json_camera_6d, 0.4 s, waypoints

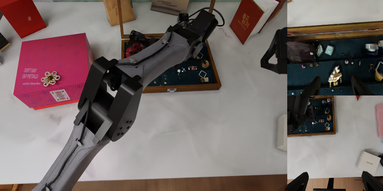R 272 -64 327, 0 6 100, 100 0 0, 92. L 123 -165 667, 0 -21 98, 100 2 1, 54. Camera 559, 0 -49 -87
{"right": {"position": [0.272, -0.064, 0.327], "rotation": [0.003, -0.998, 0.056, 1.000, 0.003, -0.002], "gripper": 0.092}, "left": {"position": [0.123, -0.165, 0.667], "rotation": [0.026, -0.978, -0.208, 1.000, 0.024, 0.010], "gripper": 0.054}}

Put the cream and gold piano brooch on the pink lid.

{"right": {"position": [0.272, -0.064, 0.327], "rotation": [0.003, -0.998, 0.056, 1.000, 0.003, -0.002], "gripper": 0.092}, "left": {"position": [0.120, -0.149, 0.691], "rotation": [0.020, -0.978, -0.208, 1.000, 0.017, 0.015], "gripper": 0.053}}
